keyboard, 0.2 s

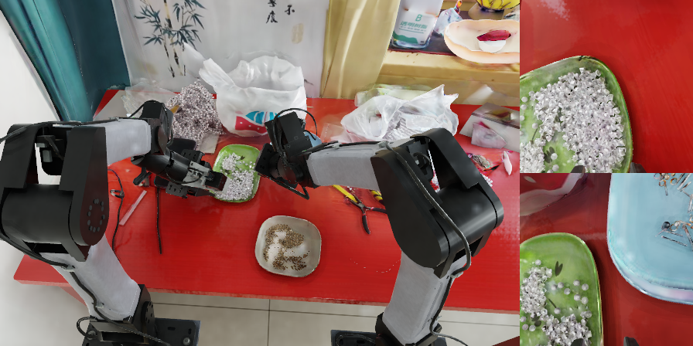R 23 646 503, -27 76 59, 88 45 -17, 24. L -106 642 441, 61 79 12, -33 39 -86, 29. Camera 699, 0 80 60, 100 0 0

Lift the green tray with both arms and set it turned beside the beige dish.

L> x1
